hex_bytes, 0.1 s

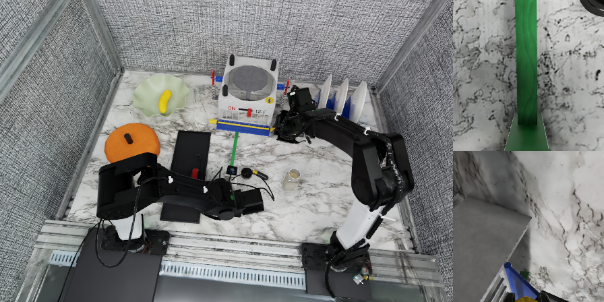R 184 777 556, -33 83 44, -16 41 -90, 17. L 9 845 313, 1 90 44, 99 6 -15, 20. Camera 871, 1 86 51, 100 -1 0

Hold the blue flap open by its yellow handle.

8007FA7FC8077FF80FFFF7E77F18047FC7B8819FFF
